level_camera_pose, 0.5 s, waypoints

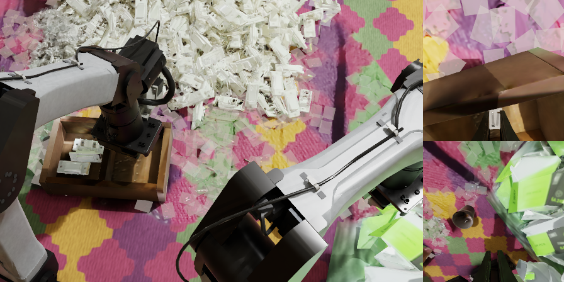R 226 688 279, -2 100 -1, 62 0 -78, 9. L -138 837 424, 1 100 1, 93 -1 -37, 13. Camera 870, 0 88 47, 100 0 0
R556672320498600499562500422009 L465709356501600501593499463013

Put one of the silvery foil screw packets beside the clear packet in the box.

R557672320499600499563500422008 L465711355499600498593500463028
